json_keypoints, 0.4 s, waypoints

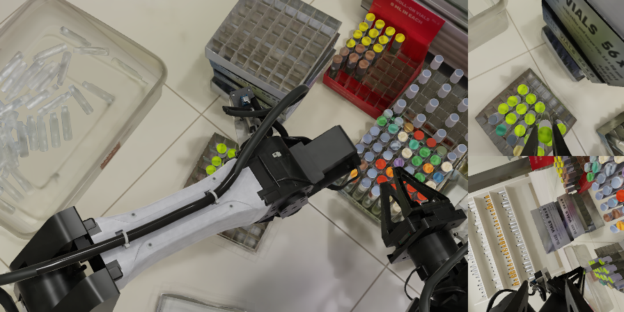R 325 -213 212, 82 54 -19, -32 15 -93, 35. L 348 -19 135, 50 27 -82, 53 -85 4, 13. Camera 52 -58 970, 33 7 -94, 22 -98 0
{"right": {"points": [226.7, -277.6, 235.3, 334.1, -217.5, 238.1, 316.5, -208.9, 186.5]}, "left": {"points": [288.5, -51.9, 234.2, 357.0, -33.1, 136.1, 339.6, -5.3, 134.8]}}

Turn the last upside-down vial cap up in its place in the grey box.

{"right": {"points": [226.6, -277.2, 236.4, 334.4, -217.6, 239.4, 316.5, -208.9, 187.1]}, "left": {"points": [294.0, -56.4, 219.0, 358.1, -31.0, 120.3, 347.3, -14.1, 119.6]}}
